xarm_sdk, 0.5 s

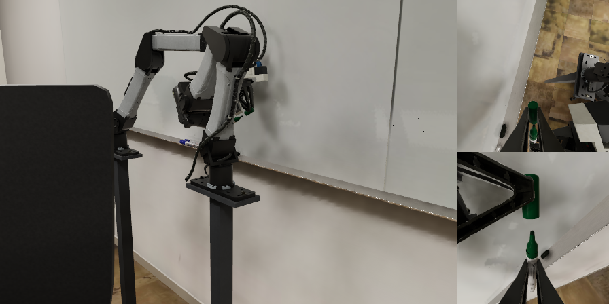R 199 -108 143, 97 7 -22, -15 -52 -84, 13. L 224 -175 196, 11 -55 -83, -97 -25 4, 14. Camera -624 -1083 330, 63 75 -22, 77 -64 0
right.set_servo_cartesian([199.3, -107.7, 142.8, -104.8, -29.3, -78.2])
right.set_gripper_position(118)
left.set_servo_cartesian([224.2, -175.1, 195.8, 177.4, -34.0, -74.0])
left.set_gripper_position(125)

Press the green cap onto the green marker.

right.set_servo_cartesian([202.1, -104.5, 155.6, -103.9, -24.3, -79.3])
right.set_gripper_position(0)
left.set_servo_cartesian([222.1, -168.6, 196.0, 182.2, -32.0, -82.4])
left.set_gripper_position(0)
